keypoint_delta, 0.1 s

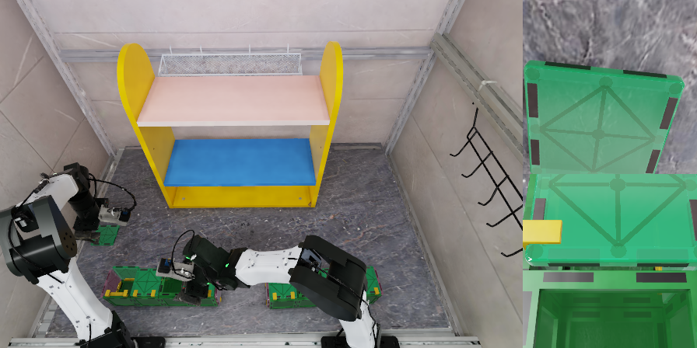R -230 810 281, -74 67 0, 1 0 100, 81. L -529 824 464, -12 99 0, 10 1 -99, 93. Camera 888, -1 77 64, 100 1 0

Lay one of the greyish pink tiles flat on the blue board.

R500500500500500513500500487 L511453448574504514477502491
